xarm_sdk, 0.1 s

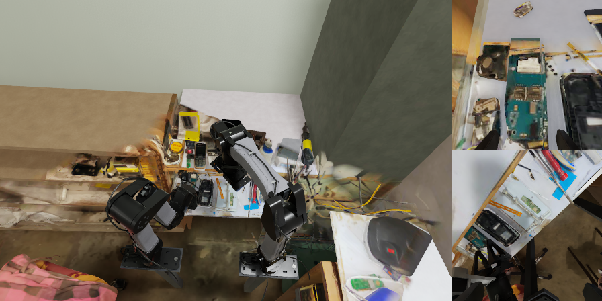R 248 -52 219, -1 0 -100, -73 -69 1, 92. L 277 121 24, 75 -5 -66, -6 -100 0, 58. Camera -174 -40 1029, 56 1 -83, 6 -100 3
right.set_servo_cartesian([247.8, -51.9, 219.1, 179.7, 0.3, -46.8])
right.set_gripper_position(850)
left.set_servo_cartesian([276.6, 121.0, 24.3, 179.8, -48.7, -3.3])
left.set_gripper_position(540)

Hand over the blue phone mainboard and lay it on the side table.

right.set_servo_cartesian([248.0, -52.0, 219.2, 179.7, 0.2, -46.8])
left.set_servo_cartesian([288.2, 117.7, 21.5, 179.4, -51.9, -3.9])
left.set_gripper_position(542)
